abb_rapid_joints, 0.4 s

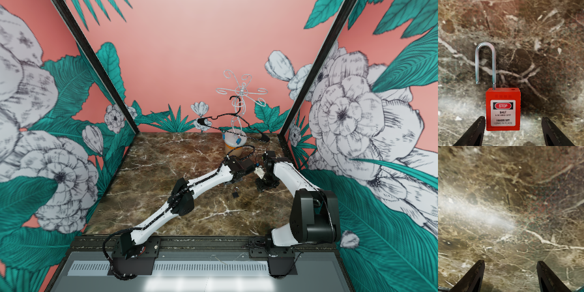R joints 0 89 57 -59 1 -20, 255 -307 69, 0 -1 -100, 34 -94 0, 55. L joints -59 157 151 -77 -19 -73, 329 -134 36, 35 6 -93, 27 -96 4, 62. Camera -52 -61 799, 64 -1 -77, 0 -100 1
T_ROB_R: MoveAbsJ [-0.1,89.0,57.5,-58.5,0.7,-20.2], vmax, fine, tool0;
T_ROB_R: g_MoveTo 55.0;
T_ROB_L: MoveAbsJ [-59.0,156.5,151.2,-76.6,-19.3,-73.5], vmax, fine, tool0;
T_ROB_L: g_MoveTo 62.0;

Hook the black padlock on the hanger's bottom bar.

T_ROB_R: MoveAbsJ [0.3,88.9,58.1,-59.8,0.7,-19.9], vmax, fine, tool0;
T_ROB_R: g_MoveTo 54.3;
T_ROB_L: MoveAbsJ [-59.4,155.0,149.5,-79.1,-20.1,-73.9], vmax, fine, tool0;
T_ROB_L: g_MoveTo 62.1;
